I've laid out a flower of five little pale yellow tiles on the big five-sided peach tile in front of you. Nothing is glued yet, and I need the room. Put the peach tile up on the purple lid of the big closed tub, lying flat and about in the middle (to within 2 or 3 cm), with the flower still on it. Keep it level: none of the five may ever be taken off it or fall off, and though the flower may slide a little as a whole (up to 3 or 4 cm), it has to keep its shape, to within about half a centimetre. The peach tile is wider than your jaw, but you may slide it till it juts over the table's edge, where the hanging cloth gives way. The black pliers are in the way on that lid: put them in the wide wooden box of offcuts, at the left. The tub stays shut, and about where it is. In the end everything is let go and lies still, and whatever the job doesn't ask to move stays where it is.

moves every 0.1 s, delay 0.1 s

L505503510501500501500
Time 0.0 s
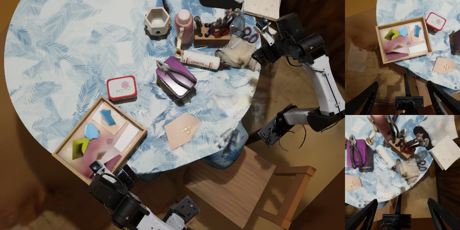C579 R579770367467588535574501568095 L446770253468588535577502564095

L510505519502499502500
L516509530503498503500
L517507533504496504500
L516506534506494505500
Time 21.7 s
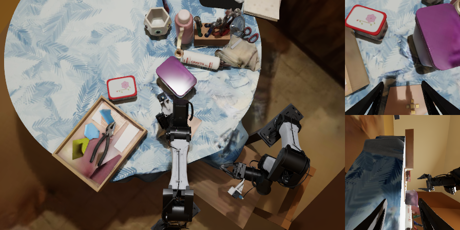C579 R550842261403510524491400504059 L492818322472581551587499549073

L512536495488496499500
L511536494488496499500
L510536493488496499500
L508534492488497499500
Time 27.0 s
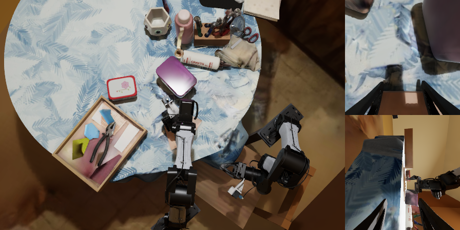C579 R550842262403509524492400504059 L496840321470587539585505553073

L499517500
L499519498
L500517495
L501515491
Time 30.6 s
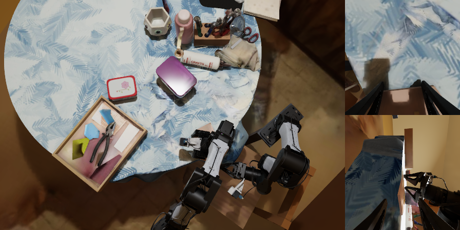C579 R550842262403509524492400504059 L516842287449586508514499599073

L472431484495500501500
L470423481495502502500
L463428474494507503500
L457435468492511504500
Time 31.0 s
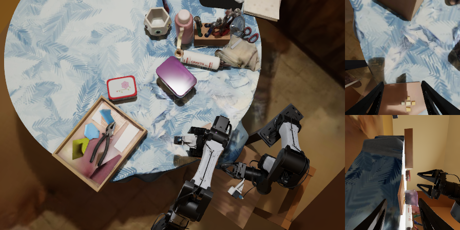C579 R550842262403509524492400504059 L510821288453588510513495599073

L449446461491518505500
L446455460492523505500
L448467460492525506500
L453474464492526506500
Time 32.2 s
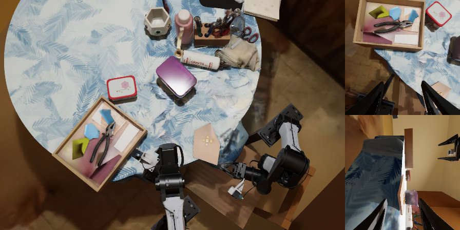C579 R550842262403509524492400504059 L473792265459587528556501583073

L462473479498528501500
L463467482500527502500
L469467486501528503500
L488481494500524502500
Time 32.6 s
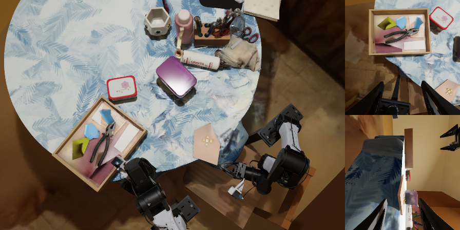C579 R550842262403509524492400504059 L457782258462586533567502574073

L500494500499519500500
L507501502499513500500
L507500502500508500500
L504498501501505501500
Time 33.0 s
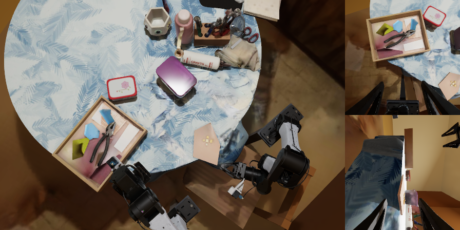C579 R550842262403509524492400504059 L456781257466587536576503565073

L503498501501504501500
L502498500501503501500
L502498500
L501498500
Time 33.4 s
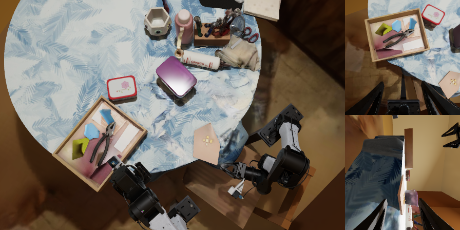C579 R550842262403509524492400504059 L457781257467587536577503564073

L501497501
L501497501
L501497501
L501497500
L501497500
L501497501
R496500504500502500500 L501497501
R492500509500503500500 L501497501
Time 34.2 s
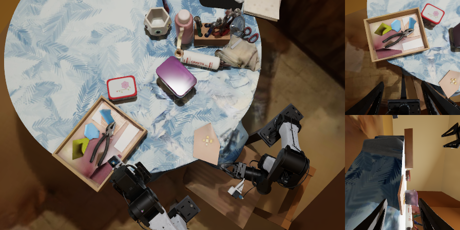C579 R550842262403509524492400504059 L457782257468588536577503563073

R487500514500505500500 L501497500
R485500516500505500500 L501497500
R484499515499505500500 L501497500
R484498513498504501500 L501497500
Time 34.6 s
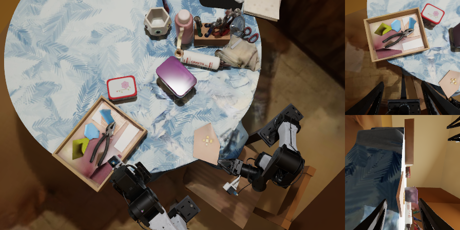C579 R546843268406509532492400504059 L457782257468588536577503563073

R487497508498502501460 L501497500
R490498504498501501460 L501497500
R493497498498499501465 L501497500
R495497496498498501485
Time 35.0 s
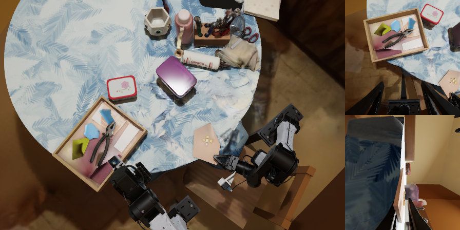C579 R543843272407509536492400504012 L457781257467587537578503562073

R496497495498498501494
R497497495498498501500
R497498495498498501500
R497498495498498501500
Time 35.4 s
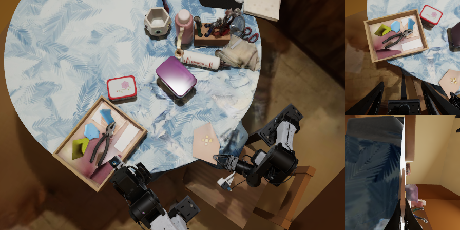C579 R543842272407509536492400503006 L458781257467587537578503562073

R497492495498498502494
R496487496498498502494
R496479496498498503495
R496472496498499503495
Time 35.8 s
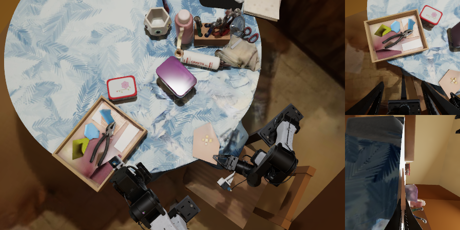C579 R543842272407509536491400502005 L457781257467587537578503562073

R493458498497500505495
R490448500497500506495
R488443504500501505495
R488441506501501504495
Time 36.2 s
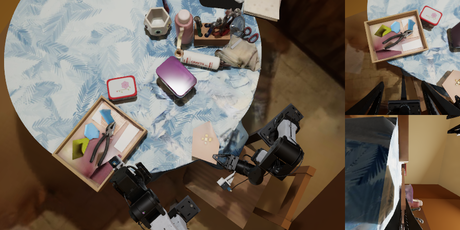C579 R541832272407506537494400503005 L457780257467587538578503562073

R488442505502501504495
R489445505504500503495
R491459503505500501495
R492467500505499500495
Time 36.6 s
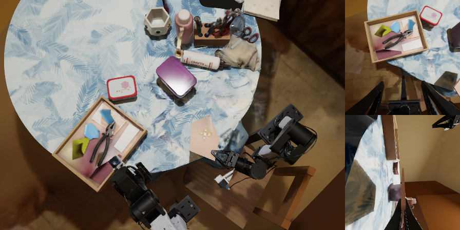C579 R538815276409502541499400503005 L457780257467587538578503562073

R494478496503498500495
R495483494
R496486494499497502495
R496486494498498503495
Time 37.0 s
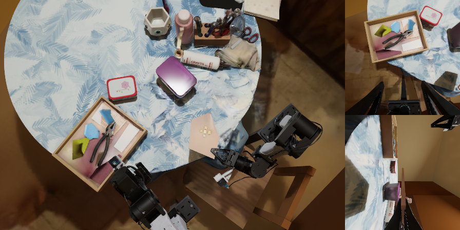C579 R537813277409502541496400498005 L457780257467587538578503562073

R496485494497498504495
R496485494497498504495
R496485494496498504495
R496485495496498504495
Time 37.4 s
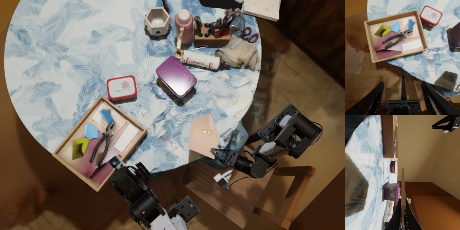C579 R537813277409502541496400496005 L457781257467587537578503562073

R496485494495498504495
R496485495495498504495
R496485494495498504495
R496484494495498505495
R496484495495498505495
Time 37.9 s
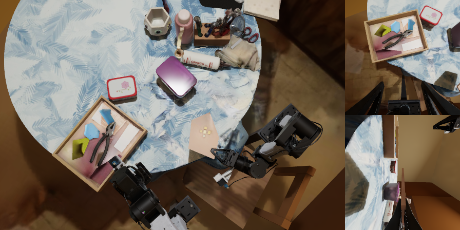C579 R537813277409503541495400496005 L457781257467587537578503562073

R493483500495500505495
R489483505495503505495
R482483516495507506495
R477484523495510505495
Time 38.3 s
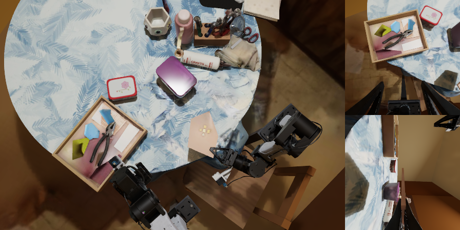C579 R535812280410502544496400497005 L457781257467587537578503562073

R473486529496513505495
R472489530497513504495
R475491524498511503495
R476492525499511502495
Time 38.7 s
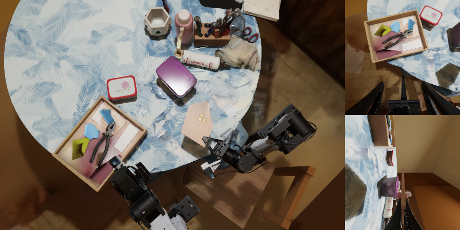C579 R527811291419502559498400499005 L457781257467587537578503562073

R474491526499512503495
R476492524499511503495
R476492527499512502495
R476491529499513502495
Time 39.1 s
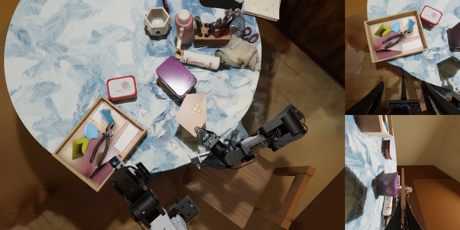C579 R520811300428501570498400500005 L457781257467587537578503562073

R477490526499512502495
R476492529499513502495
R476494530500513502495
R477494526500512502495
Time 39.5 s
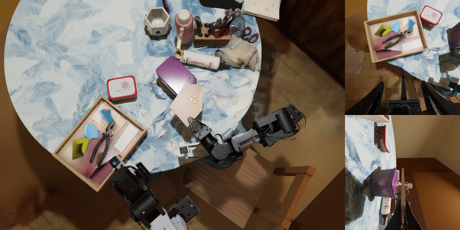C579 R514810309438501579498400500005 L457781257467587537578503562073

R477493529500513502495
R477491530500514502495
R478490527500512502495
R477491530500513501495
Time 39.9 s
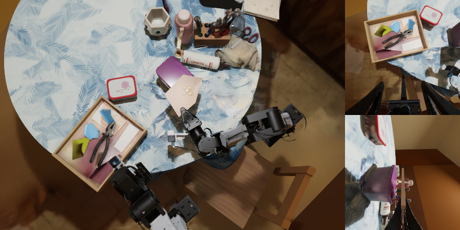C579 R505810321453501588500400501005 L457781257467587537578503562073

R477493531500514500495
R478493526500512500495
R480497524500511500495
R484501520500509500495
